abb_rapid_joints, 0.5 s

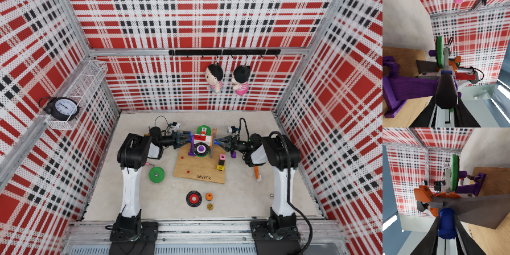R joints 7 128 51 85 -72 91, 398 -94 128, 19 98 3, 9 2 -100, 26. L joints -9 132 63 73 75 -86, 422 67 128, 9 -100 2, -12 0 99, 26. Camera -126 56 880, 64 0 -77, -1 -100 0
T_ROB_R: MoveAbsJ [6.9,128.3,50.6,84.6,-71.8,91.2], vmax, fine, tool0;
T_ROB_R: g_MoveTo 26.3;
T_ROB_L: MoveAbsJ [-9.4,131.7,62.5,72.5,75.4,-85.6], vmax, fine, tool0;
T_ROB_L: g_MoveTo 25.8;

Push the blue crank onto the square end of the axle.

T_ROB_R: MoveAbsJ [8.0,127.7,50.9,82.8,-72.2,89.9], vmax, fine, tool0;
T_ROB_R: g_MoveTo 22.6;
T_ROB_L: MoveAbsJ [-9.5,131.6,62.3,72.4,75.3,-85.4], vmax, fine, tool0;
T_ROB_L: g_MoveTo 37.0;
